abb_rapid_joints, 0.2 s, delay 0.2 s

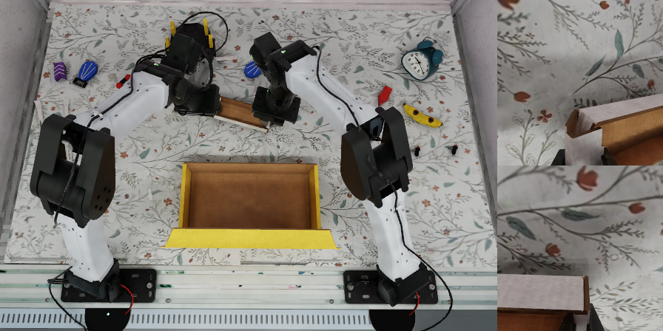R joints 31 136 116 -70 -11 44, 379 -43 31, -8 15 -99, -23 -96 -13, 8. L joints -21 118 84 -36 18 -14, 411 90 49, 20 -41 -89, -23 -90 36, 21. Camera -6 11 867, 31 -1 -95, 1 -100 1
T_ROB_R: MoveAbsJ [30.6,135.9,115.6,-69.8,-10.6,43.9], vmax, fine, tool0;
T_ROB_R: g_MoveTo 8.1;
T_ROB_L: MoveAbsJ [-21.2,118.3,84.2,-36.3,18.0,-13.8], vmax, fine, tool0;
T_ROB_L: g_MoveTo 21.0;

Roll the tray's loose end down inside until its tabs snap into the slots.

T_ROB_R: MoveAbsJ [30.4,136.2,114.5,-71.4,-3.4,42.7], vmax, fine, tool0;
T_ROB_R: g_MoveTo 1.1;
T_ROB_L: MoveAbsJ [-10.3,125.7,94.0,-43.8,41.5,-6.3], vmax, fine, tool0;
T_ROB_L: g_MoveTo 15.6;
